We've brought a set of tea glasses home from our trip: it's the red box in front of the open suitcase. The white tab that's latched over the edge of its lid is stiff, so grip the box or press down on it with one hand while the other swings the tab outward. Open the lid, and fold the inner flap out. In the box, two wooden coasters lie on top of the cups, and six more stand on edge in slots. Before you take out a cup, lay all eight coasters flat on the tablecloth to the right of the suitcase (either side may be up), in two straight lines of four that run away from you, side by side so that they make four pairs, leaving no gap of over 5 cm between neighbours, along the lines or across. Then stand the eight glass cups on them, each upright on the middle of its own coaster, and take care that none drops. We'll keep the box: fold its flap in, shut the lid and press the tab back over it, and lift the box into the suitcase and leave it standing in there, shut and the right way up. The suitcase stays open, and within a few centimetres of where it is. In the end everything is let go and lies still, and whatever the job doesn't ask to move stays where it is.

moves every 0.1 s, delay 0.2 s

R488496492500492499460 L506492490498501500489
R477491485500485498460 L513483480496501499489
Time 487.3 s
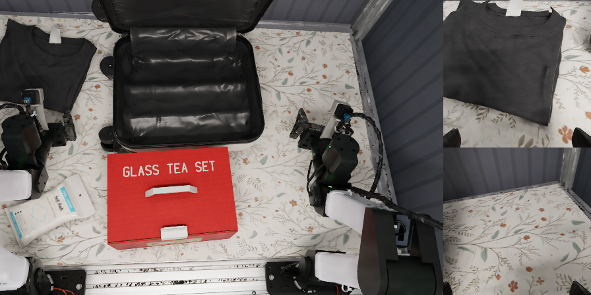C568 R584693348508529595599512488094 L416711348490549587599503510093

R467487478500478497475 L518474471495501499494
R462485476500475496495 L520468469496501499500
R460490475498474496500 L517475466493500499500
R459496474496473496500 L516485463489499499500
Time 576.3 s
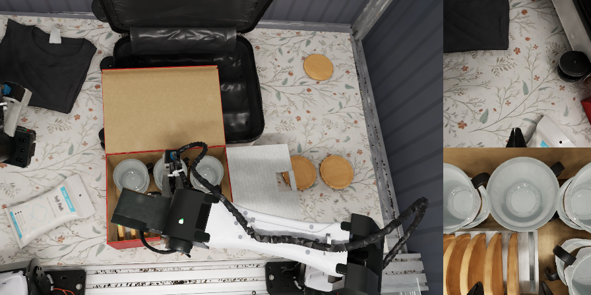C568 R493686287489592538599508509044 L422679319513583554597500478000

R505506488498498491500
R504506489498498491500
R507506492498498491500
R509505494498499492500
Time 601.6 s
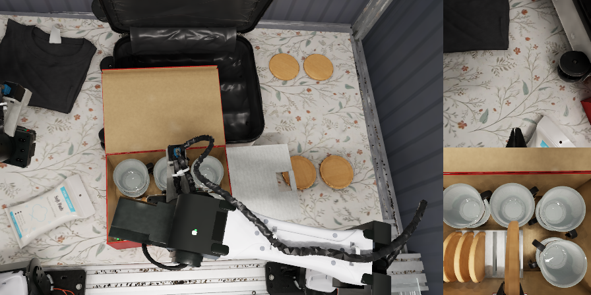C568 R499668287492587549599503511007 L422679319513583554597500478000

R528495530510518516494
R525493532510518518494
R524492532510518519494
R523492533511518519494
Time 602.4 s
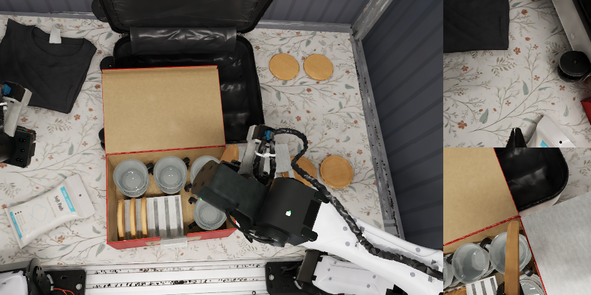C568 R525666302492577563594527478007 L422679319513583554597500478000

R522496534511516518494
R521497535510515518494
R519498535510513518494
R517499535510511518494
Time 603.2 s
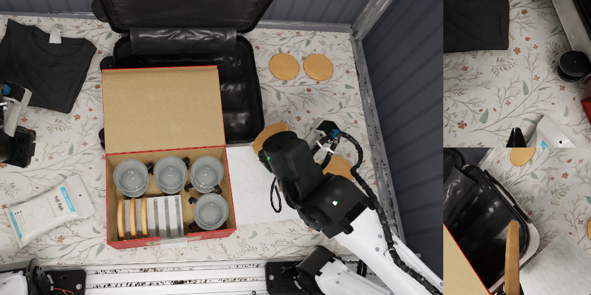C568 R550670319501567575569554451007 L422679319513583554597500478000

R514502537512506516494
R514501538512505515494
R514500539513505515494
R514502540513504514494
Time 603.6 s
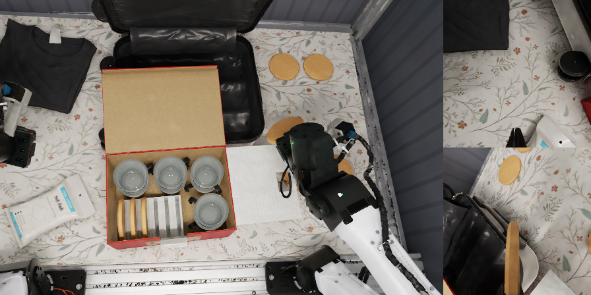C568 R560676326505564577554563444007 L422679319513583554597500478000

R515503540513504513494
R516503541514504513494
R517501542514505513494
R518500542515505513494
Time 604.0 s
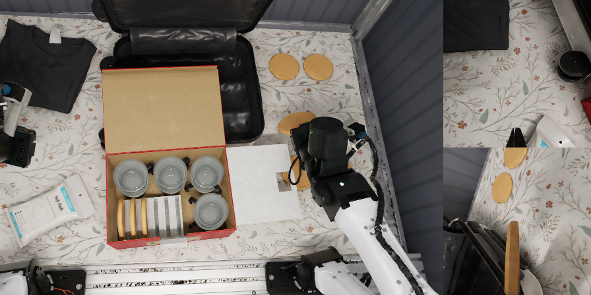C568 R570683334508562578541570441007 L422679319513583554597500478000

R518499542516506513494
R520499542516506512494
R521499542516506512494
R523498542516506512494
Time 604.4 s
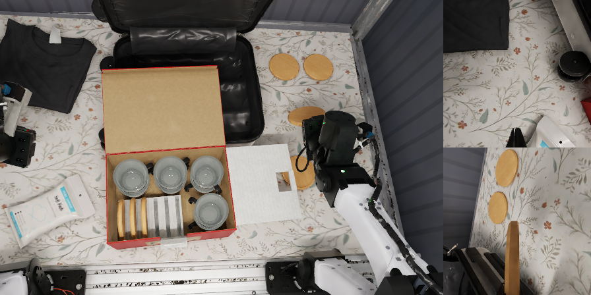C568 R579690342511560579527575440007 L422679319513583554597500478000

R523498541516507511494
R523497541517507511494
R524495543517507511494
R527493545518507510494
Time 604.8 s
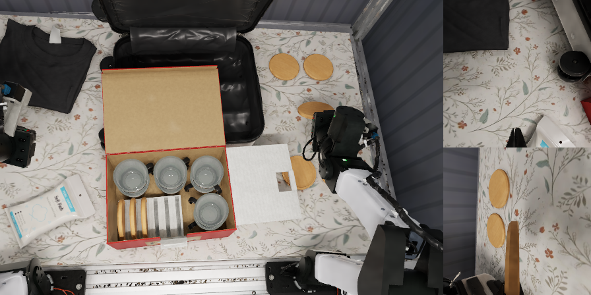C568 R588697349515559580512579440007 L422679319513583554597500478000

R528489547519507510494
R526490546519507509494
R522492543518506508494
R514490536516504505494
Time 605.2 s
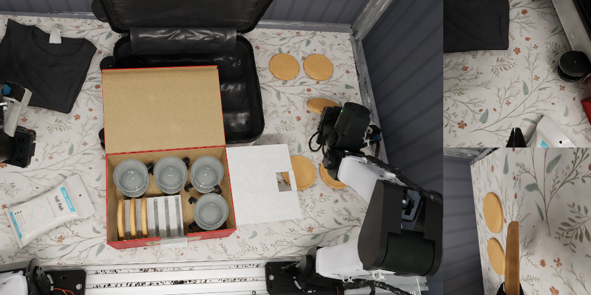C568 R597704357519557580497582442007 L422679319513583554597500478000

R508492531515501503494
R505493527514499501494
R505495525512498500494
R504495524511498500494
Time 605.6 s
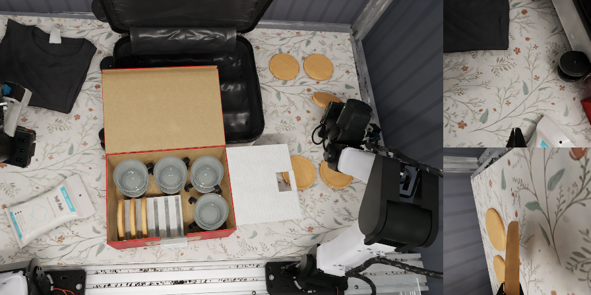C568 R601709363521554581489584447007 L422679319513583554597500478000

R503492523511498499494
R502490521511497499494
R501492518510497499494
R501494516509497500494
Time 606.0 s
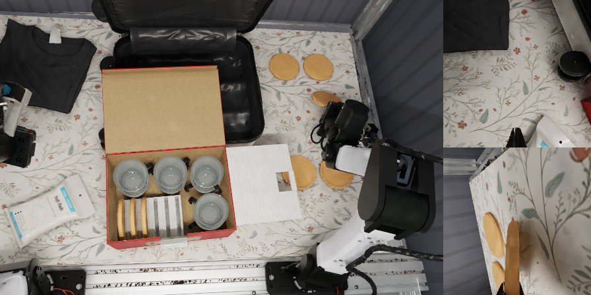C568 R603712365521553582488585449007 L422679319513583554597500478000

R500497515508497500494
R500500514507497500494
R500500513506497500494
R499499512506497500494
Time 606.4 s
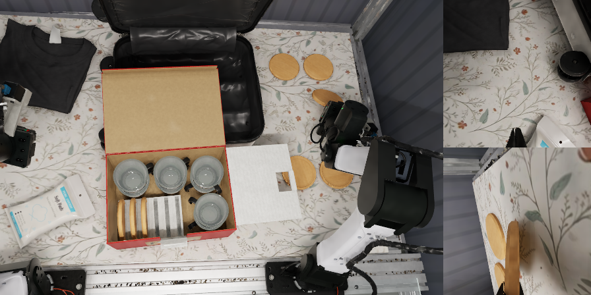C568 R603712366521550584488586451007 L422679319513583554597500478000

R499499511505497500494
R499499510504497500494
R499499510504497500494
R499499510504498500494
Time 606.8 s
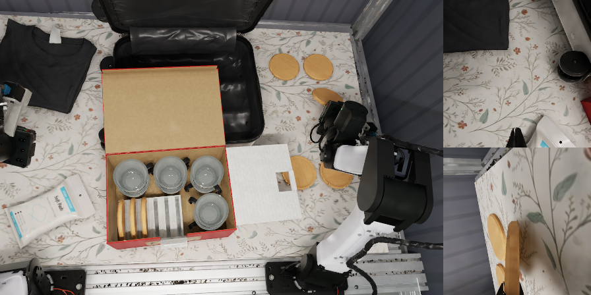C568 R603713367521549585489587453007 L422679319513583554597500478000

R498499508503498500494
R498498505502498500494
R498498503
R499498502
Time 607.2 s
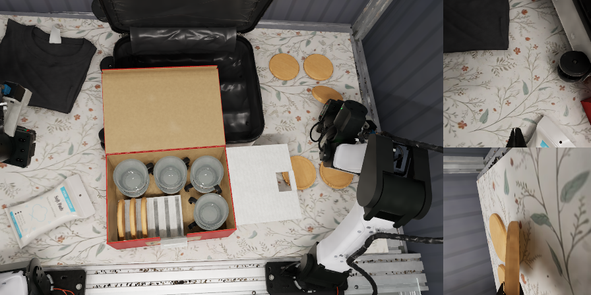C568 R603713369520547586489588454007 L422679319513583554597500478000

R500498501
R500498501
R501498501
R501498501
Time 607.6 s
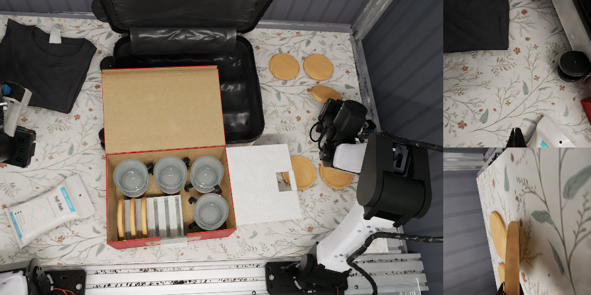C568 R603713369519547586489588455007 L422679319513583554597500478000

R501498501
R501498501
R501498501
R501498500
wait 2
R501499500501501500539
R501499500501501500539
R501499500501500500527
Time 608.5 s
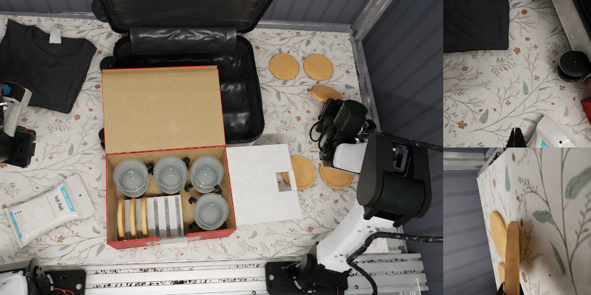C568 R603713370519547586489588455012 L422679319513583554597500478000

hold
hold
hold
hold
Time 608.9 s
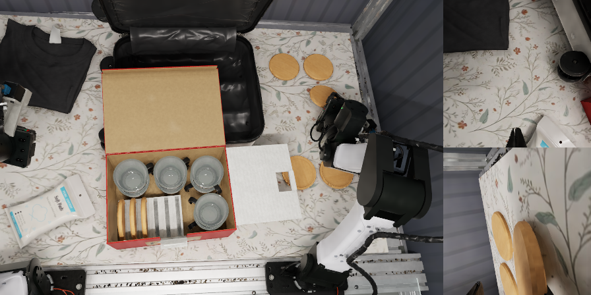C568 R603712370519546587489589456045 L422679319513583554597500478000

R499501499
R499502499
R496502487
R493502475
R492489471
R493468477
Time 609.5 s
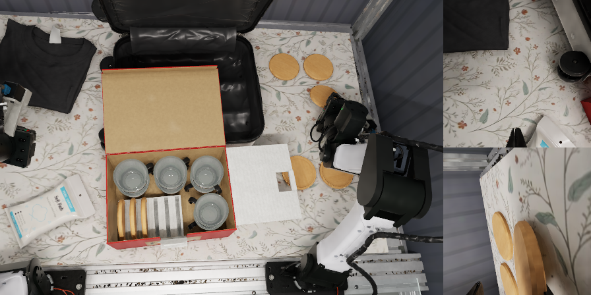C568 R603714368519546587489589455045 L422679319513583554597500478000

R493450486504500499500
R489452485
R481470479495495497500
R473485475489491494500
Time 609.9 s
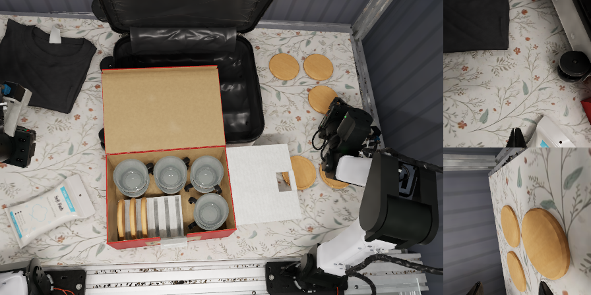C568 R601703362520542589490591459045 L422679319513583554597500478000

R464495472486487491500
R460498471485485489500
R459498469486485488500
R460497469486485488500
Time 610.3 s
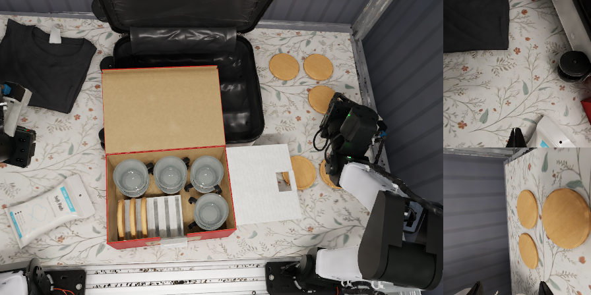C568 R594692357515543589499590457045 L422679319513583554597500478000

R462497468486485487500
R464498468486486487500
R465496469486486486500
R466493470487487486500
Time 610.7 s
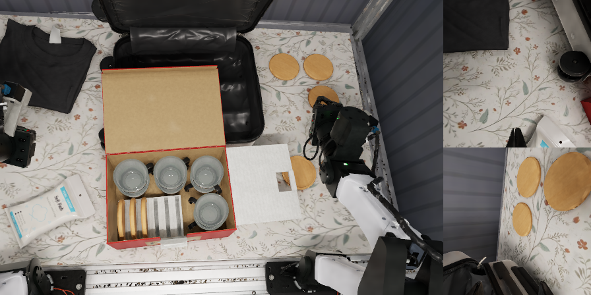C568 R581687350504548587517586452045 L422679319513583554597500478000

R467488472488487486500
R468487471489487486500
R468489470489487485500
R469491469489488485500
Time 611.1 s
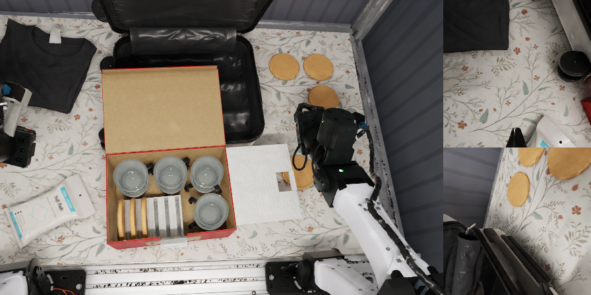C568 R568683343496555583535579449045 L422679319513583554597500478000

R469493468489488485500
R471493468490488485500
R472494467490489485500
R473495467490489485500
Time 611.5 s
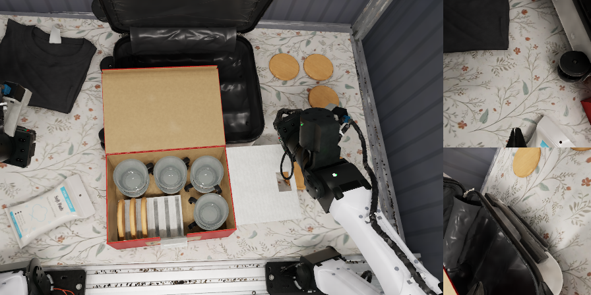C568 R555679336489562578553570451045 L422679319513583554597500478000

R473496468491490485500
R475499468491490485500
R475503468491490484500
R476505468491491484500
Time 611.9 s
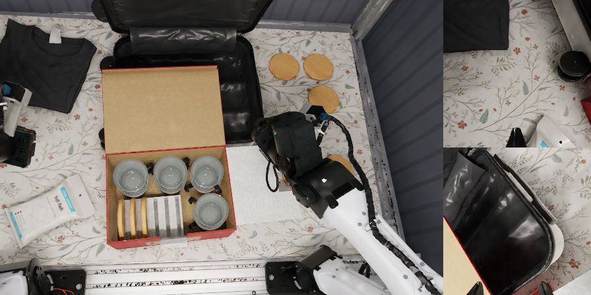C568 R542676327484568572568560458045 L422679319513583554597500478000

R477505469492492485500
R478505470492492485500
R479506470493493485500
R478507470493493486500
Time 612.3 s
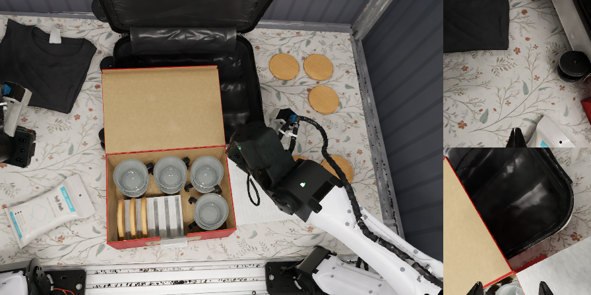C568 R529677318482575564581548466045 L422679319513583554597500478000

R479508470494493486500
R480509471494493486500
R480508472495493486500
R479508472495492486500
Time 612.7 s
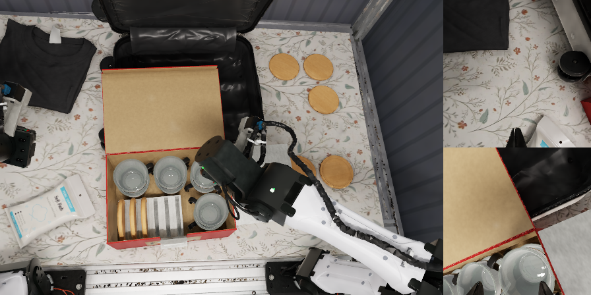C568 R517679310482581556589538475045 L422679319513583554597500478000

R480507472495492485500
R480507472495492485500
R481507472495492485500
R482508472495491485500
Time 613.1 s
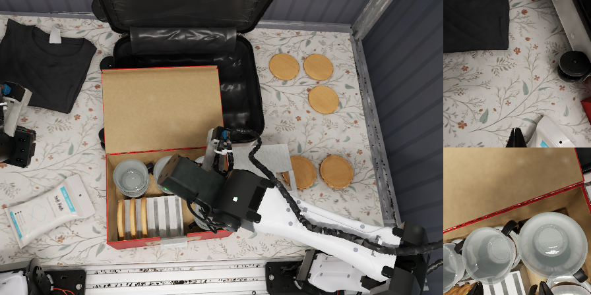C568 R505682301483585550595528485045 L422679319513583554597500478000

R482508472495491485500
R481508471495490484500
R483508471495491485500
R488508473495492485500
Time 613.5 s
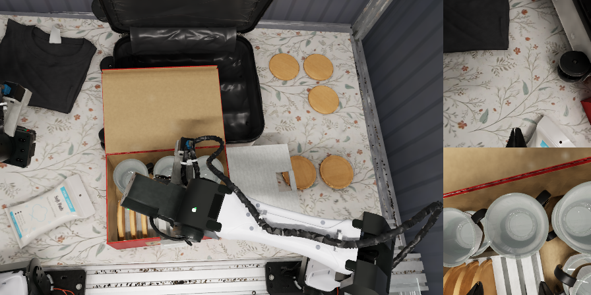C568 R493684294485588545598518496045 L422679319513583554597500478000

R495507476495493486500
R505504483496495488500
R508503485496496489500
R508503486497496489500
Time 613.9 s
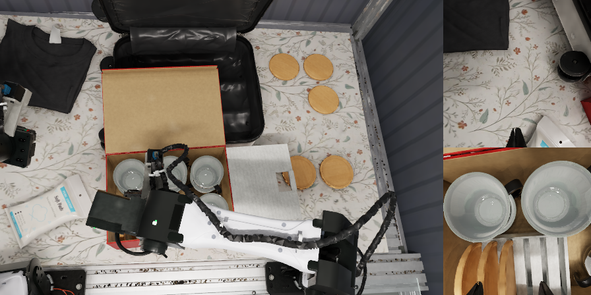C568 R483686287487591540599512504045 L422679319513583554597500478000

R505503486497496489500
R505504486497496489500
R508504487497496489500
R509503488498496490500
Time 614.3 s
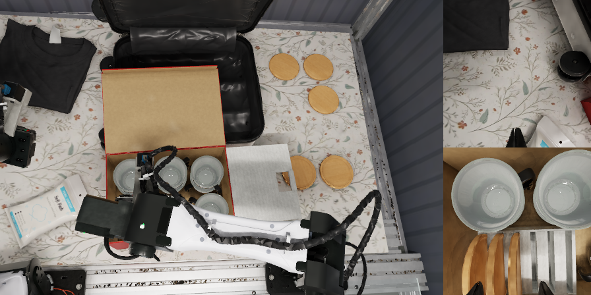C568 R480687285489592538599509508045 L422679319513583554597500478000

R509503488498496490500
R508503488498497490500
R510502490498498491500
R513502491499498491500
